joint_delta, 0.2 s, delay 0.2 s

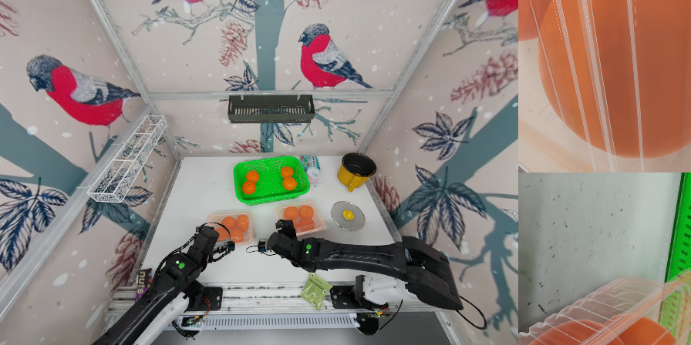R joints 69 86 47 -21 38 -44, 217 -34 85, 70 14 -70, 69 16 71, 92. L joints -30 35 21 -42 -29 69, 196 282 82, 65 17 -74, -76 7 -65, 93. Camera -50 58 804, 64 0 -77, -1 -100 -1

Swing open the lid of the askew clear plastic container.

R491468585390495494501 L508508559457496505500
